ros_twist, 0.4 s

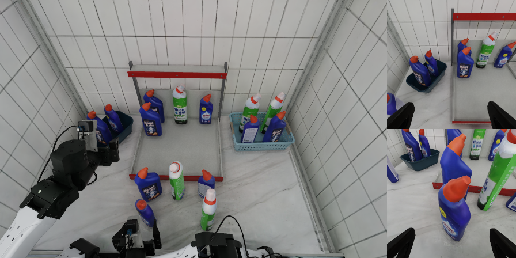R 93 122 159, 94 9 -34, 10 -100 0, 92. L 301 242 348, 95 -1 -32, -1 -100 0, 86. Camera -116 -57 900, 65 1 -76, 1 -100 0

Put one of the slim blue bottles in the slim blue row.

right_twist: {linear: {x: 0.090, y: 0.006, z: -0.052}, angular: {x: -0.02, y: -0.01, z: -0.01}}
right_gripper: {position: 0.092}
left_twist: {linear: {x: 0.000, y: 0.000, z: 0.000}, angular: {x: 0.00, y: 0.00, z: 0.00}}
left_gripper: {position: 0.085}
